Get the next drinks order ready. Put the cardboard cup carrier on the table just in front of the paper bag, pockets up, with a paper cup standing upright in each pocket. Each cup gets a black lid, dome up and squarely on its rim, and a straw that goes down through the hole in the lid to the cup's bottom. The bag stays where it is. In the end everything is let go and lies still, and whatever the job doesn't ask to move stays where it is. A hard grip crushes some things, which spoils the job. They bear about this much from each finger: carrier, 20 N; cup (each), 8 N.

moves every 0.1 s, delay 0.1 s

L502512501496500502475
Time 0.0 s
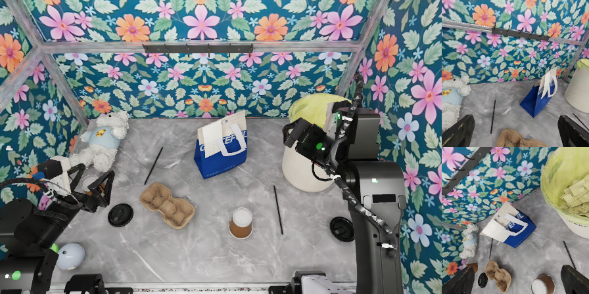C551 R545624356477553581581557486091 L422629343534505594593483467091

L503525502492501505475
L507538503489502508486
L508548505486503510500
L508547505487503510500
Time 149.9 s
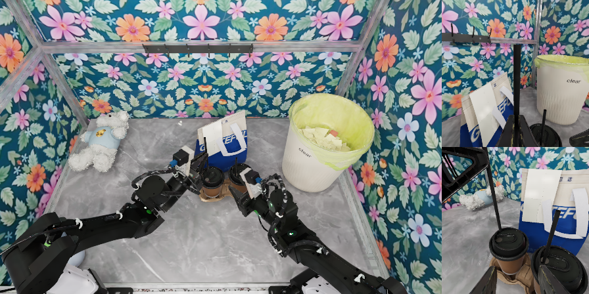C551 R507677357436517575576503564044 L488648367563483576577499436006

L495516500
L496515500
L496515500
L496515499498500502496
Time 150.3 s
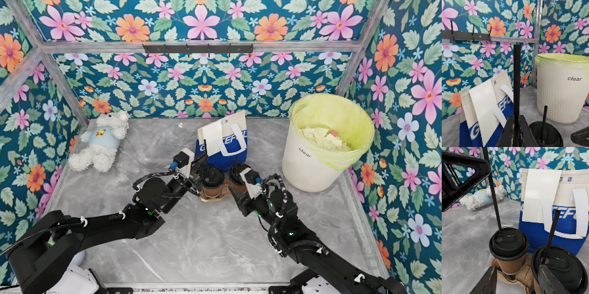C551 R507677357436517575576503564044 L488650367563483576577499436006

L495513499
L495513499498500502496
L496512500
L496512499
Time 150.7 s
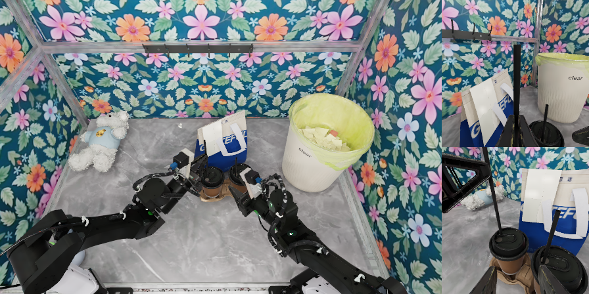C551 R507677357436517575576503564044 L488651367563483576577499436006

L496511499
L496511499
L497509499
L499504499
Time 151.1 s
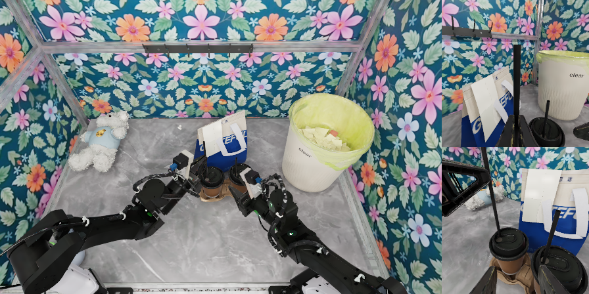C551 R507677357436517575576503564044 L487653367563485576577499436006

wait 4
L501500499
L502500498
L502501497
L502501497
L502501497
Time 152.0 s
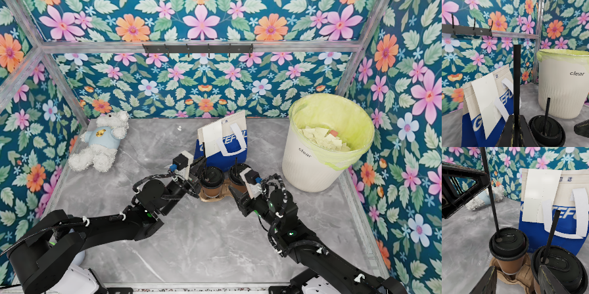C551 R507677357436517575576503564044 L487654367563485576577499436006

L502500498
L502499498
L502499499
L502500499
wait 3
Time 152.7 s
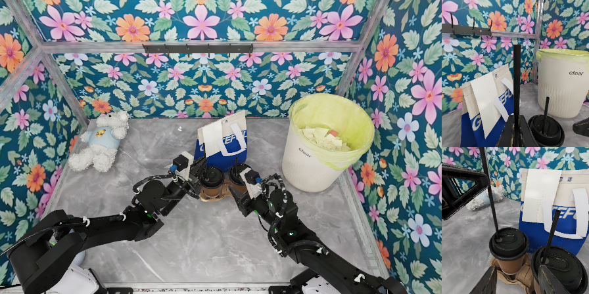C551 R507677357436517575576503564044 L487654367563485576577499436006

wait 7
L499499500
L499501501
L499502501
L499504501
L499506501
L499505500
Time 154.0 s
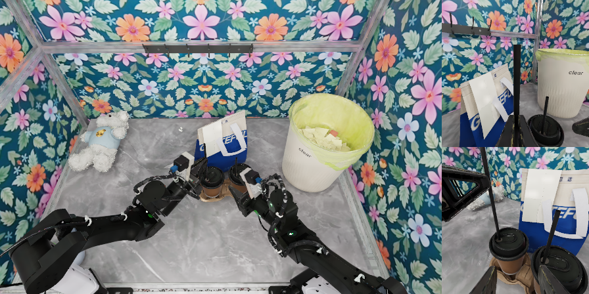C551 R507677357436517575576503564044 L488655367563485576577499436006

L499504500
L499503499
L498504499
L498504499
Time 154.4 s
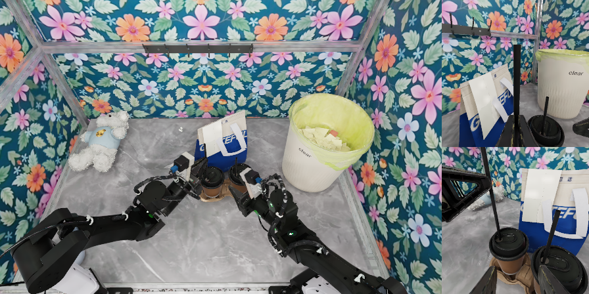C551 R507677357436517575576503564044 L488655367563485576577499436006

L498504499
L499504499
L500503499
L500502500
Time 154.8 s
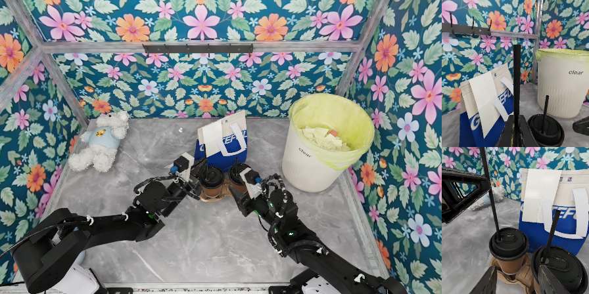C551 R507677357436517575576503564044 L488655367563485576577499436006

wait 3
L499500500501500500496
L499503500
L498505501501499499496
L498508501
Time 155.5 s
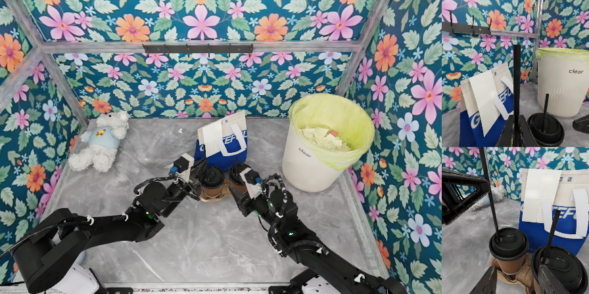C551 R507677357436517575576503564044 L487656367563485576577499436006

L498510501502499498496
L499511500502500498496
L499512500502500498496
L498511500503500498496
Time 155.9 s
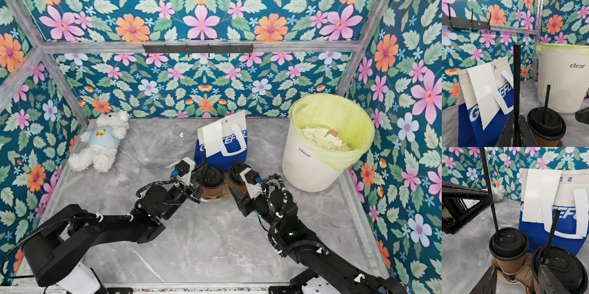C551 R507677357436517575576503564044 L488662367563486576577500436006

L498510500503500497496
L498511500503500497496
L498510501503499498496
L498504501503499498496
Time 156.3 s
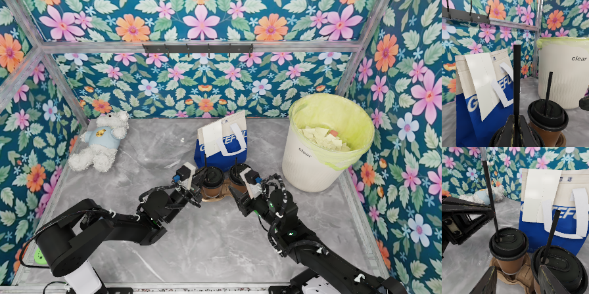C551 R507677357436517575576503564044 L488668367563486576577500436006

L498502501502499498496
L498502500
L498506500
L499507501
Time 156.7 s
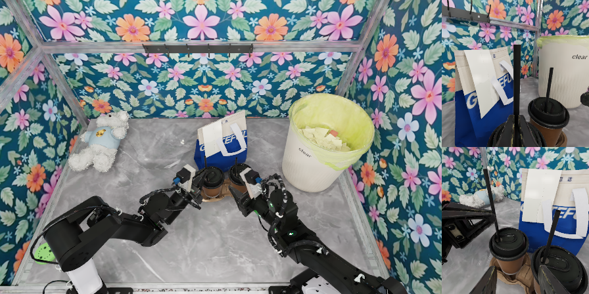C551 R507677357436517575576503564044 L488670367563485576577499436006

L499506501
L499504501501500500496
L499505501
L499505501500500500496
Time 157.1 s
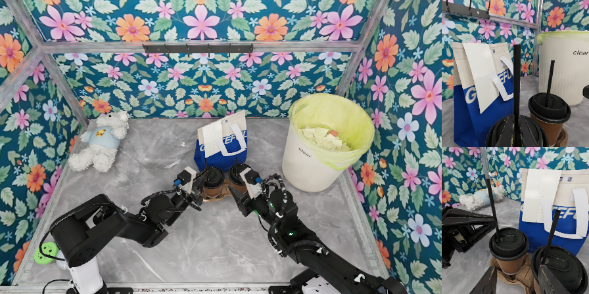C551 R507677357436517575576503564044 L488673367563485576577499436006

L498504501
L498501501
L498500501
L498499501
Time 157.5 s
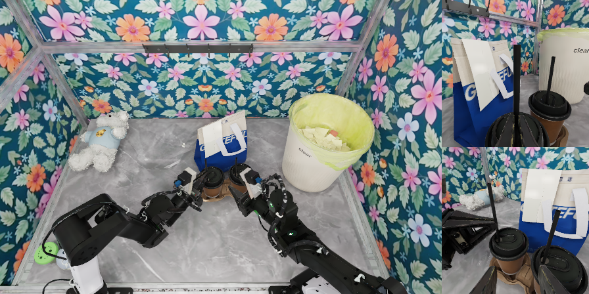C551 R507677357436517575576503564044 L488674367563486576577499436006

L498499501
L498500501
L499500502
L499501501
hold
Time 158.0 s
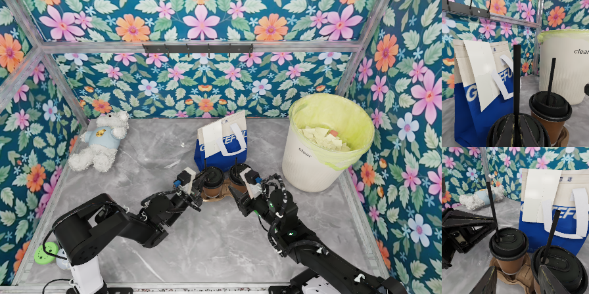C551 R507677357436517575576503564044 L487674367563485576577499436006

hold
hold
L500500500500500500540
L500500500500500501540
L500500500500500501528
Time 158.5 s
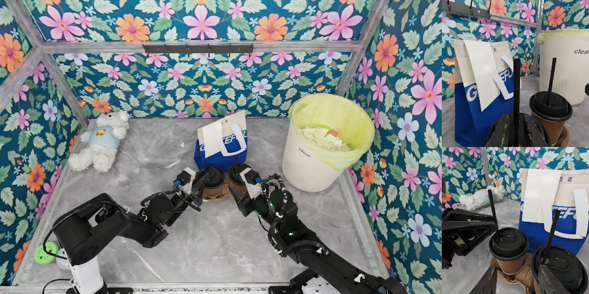C551 R507677357436517575576503564044 L487674367563485576577499436031

hold
hold
hold
hold
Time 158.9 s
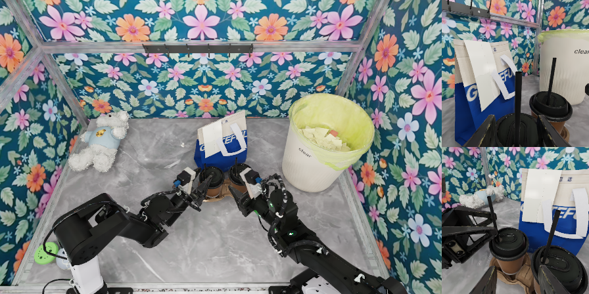C551 R507677357436517575576503564044 L487674367563485576577499436046

hold
hold
hold
hold
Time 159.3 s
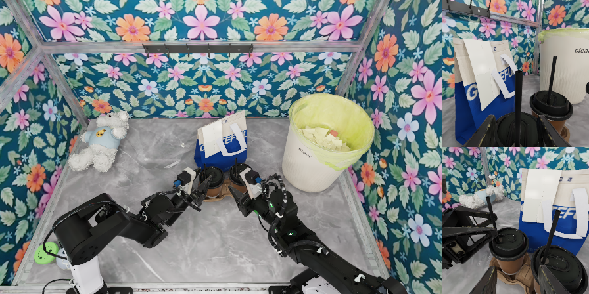C551 R507677357436517575576503564044 L487674367563486576577500436046

hold
L500498500
L500498500
L500498500
L500498500
L500497500
L500498500
L500498500
L500498500
R511494499501504501540 L498495497
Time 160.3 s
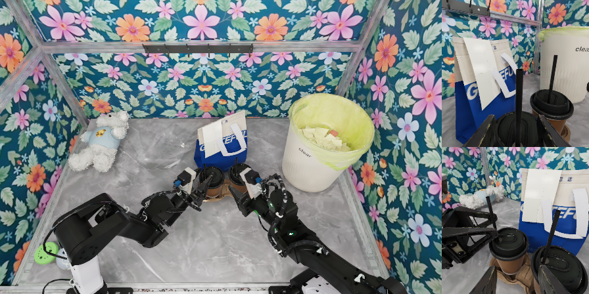C551 R507677357436517575576503564044 L487675367563486576577500436046

R522488499503508501540 L496493494500499499500
R533481495504511502527 L493492490
R539481492504512501507 L491493488
R535489492501511500500 L492496489
